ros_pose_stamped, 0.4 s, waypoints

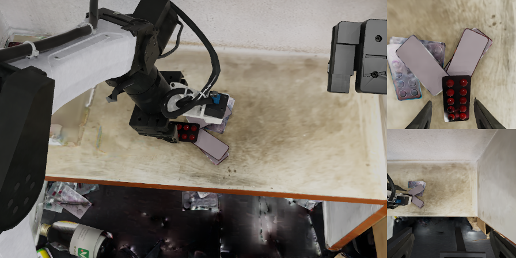R 274 -170 305, 48 2 -88, 1 -100 -1, 92. L 326 63 26, -3 -34 -94, -99 15 -2, 51. Camera 1 3 700, 43 4 -90, 8 -100 -1
right_pose: {position: {x: 0.2735, y: -0.1703, z: 0.3046}, orientation: {x: -0.969, y: -0.005, z: -0.245, w: 0.007}}
right_gripper: {position: 0.0918}
left_pose: {position: {x: 0.3256, y: 0.0635, z: 0.0263}, orientation: {x: 0.642, y: -0.748, z: 0.118, w: 0.124}}
left_gripper: {position: 0.0510}

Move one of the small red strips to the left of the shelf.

right_pose: {position: {x: 0.2736, y: -0.1703, z: 0.3047}, orientation: {x: -0.969, y: -0.005, z: -0.246, w: 0.007}}
left_pose: {position: {x: 0.3217, y: 0.0694, z: 0.0164}, orientation: {x: 0.651, y: -0.740, z: 0.112, w: 0.128}}
left_gripper: {position: 0.0499}
